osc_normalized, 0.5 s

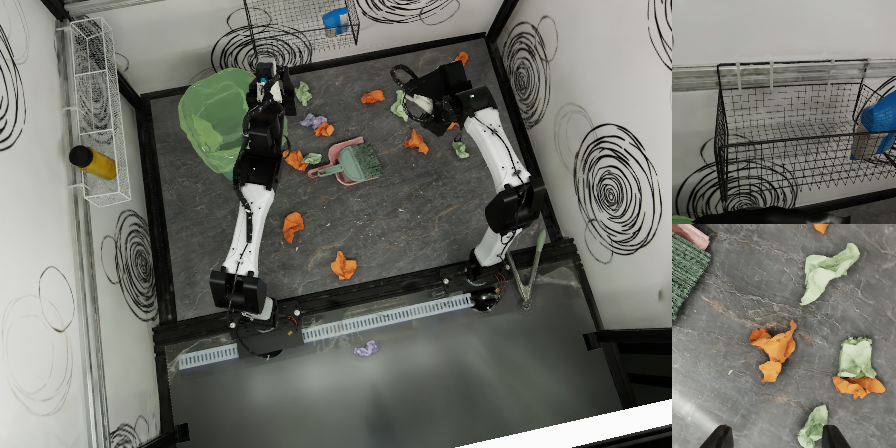R 413 -238 207, 35 13 -93, 65 -74 14, 43. L 488 139 430, 96 -25 -10, -24 -97 3, 47. Camera -103 135 1350, 24 -6 -97, -21 -98 1

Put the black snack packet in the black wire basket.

[0.000, 0.000, 0.000, 0.000, 0.000, 0.000, 0.05, 0.624, -0.069, -0.021, 0.027, -0.021, 0.083, 0.03]
